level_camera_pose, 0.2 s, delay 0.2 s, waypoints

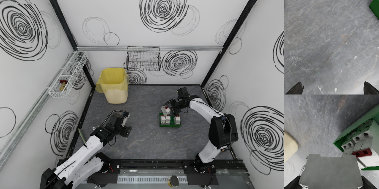R 192 760 488, -57 80 19, 43 49 -76, 72. L -113 753 352, 32 77 55, 87 -1 -49, 81. Camera 888, 0 76 65, 100 0 0
R548690372443580519543549424072 L472688338532577555587499451081

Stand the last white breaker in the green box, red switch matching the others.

R558684366456589511514519403031 L472688338532576556587499451080
